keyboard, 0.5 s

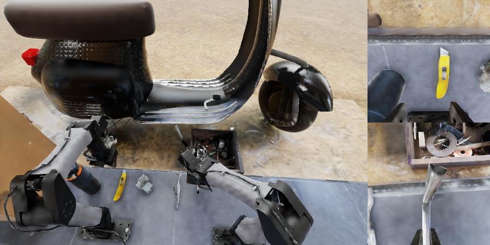R 70 749 305, 6 93 36, 99 -3 -11, 9. L -335 685 335, 0 100 -5, 100 -1 -6, 52. Camera 974, 0 76 65, 100 0 0

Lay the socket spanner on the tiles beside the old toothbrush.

R> a22 f21 s28 q6 x9
